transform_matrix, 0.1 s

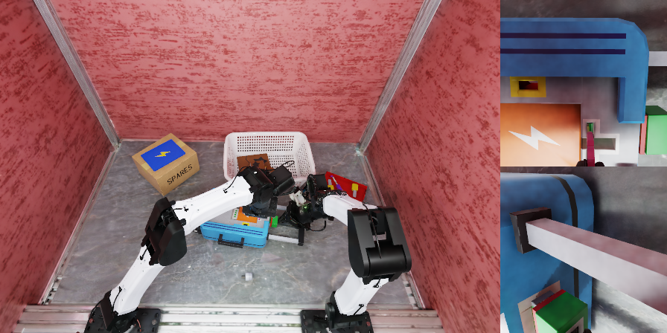R 303 -160 63, 11 67 -73, -11 -72 -68, 0. L 308 -86 118, 27 -4 -96, -15 -99 0, 3. Camera -135 -45 882, 64 -1 -77, 1 -100 1
right matrix: 0.988 -0.113 0.109 0.303 -0.157 -0.722 0.674 -0.160 0.002 -0.682 -0.731 0.063; gripper: 0.000
left matrix: 0.950 -0.152 0.273 0.308 -0.147 -0.988 -0.041 -0.086 0.276 -0.001 -0.961 0.118; gripper: 0.003

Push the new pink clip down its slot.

left matrix: 0.948 -0.152 0.279 0.310 -0.143 -0.988 -0.055 -0.088 0.284 0.012 -0.959 0.119; gripper: 0.000
